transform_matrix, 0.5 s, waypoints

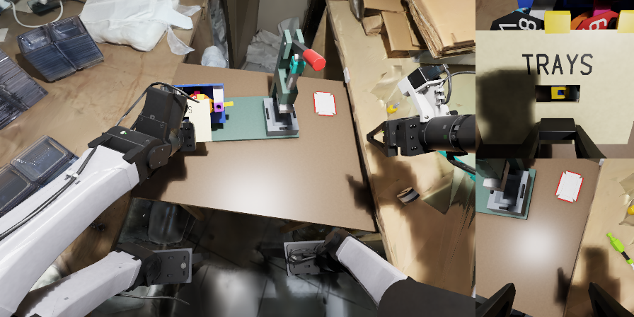R 240 -334 228, 52 8 -85, 16 -99 0, 77. L 324 140 128, 62 -1 -78, 0 -100 1, 34. Camera 32 10 599, 41 -4 -91, -6 -100 1
right matrix: 0.840 0.162 0.518 0.240 0.139 -0.987 0.084 -0.334 0.525 0.002 -0.851 0.228; gripper: 0.077
left matrix: 0.784 -0.001 0.621 0.324 0.003 -1.000 -0.006 0.140 0.621 0.007 -0.784 0.128; gripper: 0.034

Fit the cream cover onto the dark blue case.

right matrix: 0.840 0.162 0.518 0.240 0.139 -0.987 0.084 -0.334 0.525 0.001 -0.851 0.228
left matrix: 0.763 -0.001 0.646 0.338 0.008 -1.000 -0.012 0.136 0.646 0.015 -0.763 0.129; gripper: 0.000
